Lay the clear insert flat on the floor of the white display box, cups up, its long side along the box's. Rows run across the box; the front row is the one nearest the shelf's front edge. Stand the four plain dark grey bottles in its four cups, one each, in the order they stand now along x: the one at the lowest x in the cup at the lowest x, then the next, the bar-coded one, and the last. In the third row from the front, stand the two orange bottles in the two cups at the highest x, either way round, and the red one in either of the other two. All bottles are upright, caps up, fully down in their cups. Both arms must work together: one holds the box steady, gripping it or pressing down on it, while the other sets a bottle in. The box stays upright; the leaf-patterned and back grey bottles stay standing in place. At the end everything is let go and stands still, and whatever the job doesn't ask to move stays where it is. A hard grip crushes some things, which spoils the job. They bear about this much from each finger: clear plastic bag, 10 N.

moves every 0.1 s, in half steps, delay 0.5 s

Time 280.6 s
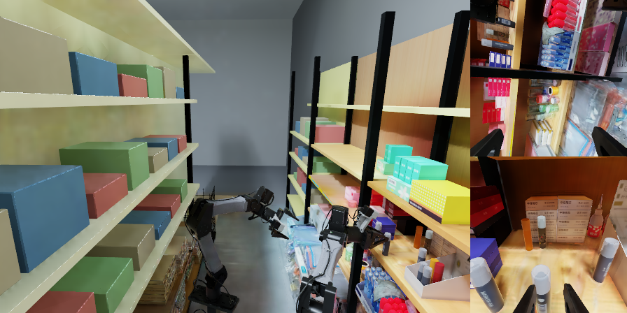C512 R642625468600509501501502400030 L568642514586545476451586487092

R506512517494490502500
R504512513494492502500
R503512509494494500500
R503510508494494500500
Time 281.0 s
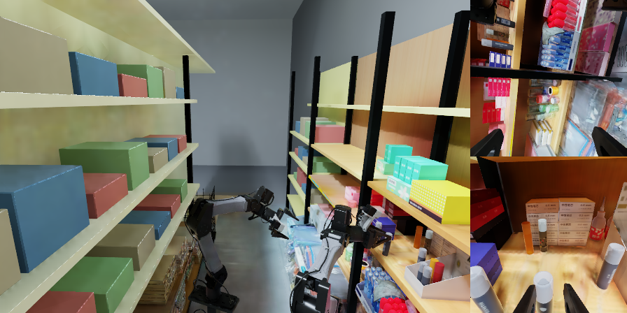C512 R645624468600508502501503400030 L568642514586545476451586487092

R503510508494496502500
R502510506
R501508502
R501508502
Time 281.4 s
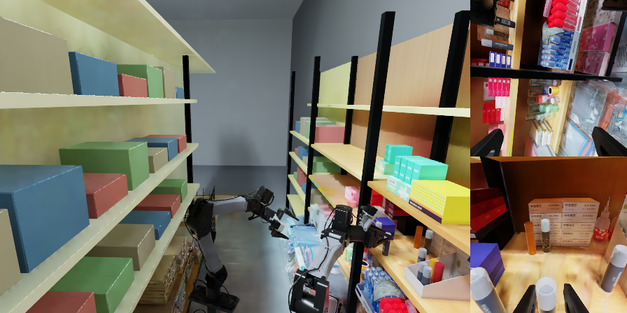C512 R645624469600509503503503400030 L568642514586545476451586487092

R500506500
hold
hold
hold
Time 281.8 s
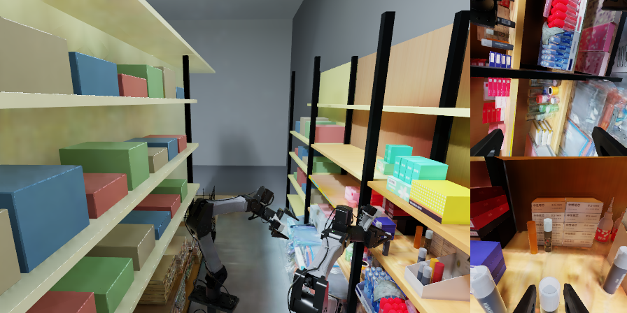C512 R645625470599509505505501400030 L568642514586545476451586487092

R499500498500500500471
R499500498500500500471
R499500498500500500481
R499500498500500500481
R500500500500500500481
